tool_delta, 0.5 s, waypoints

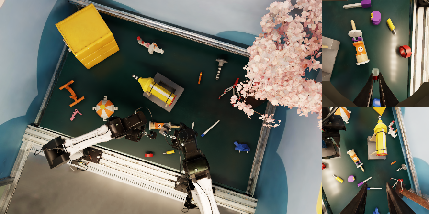R 83 1147 58, -19 77 61, 53 -44 73, 40. L -89 1309 46, 42 90 -11, -28 1 -96, 14. Camera 1404, 0 99 13, 100 0 0

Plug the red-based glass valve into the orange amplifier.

R542491509491528452493 L531484473483521545486
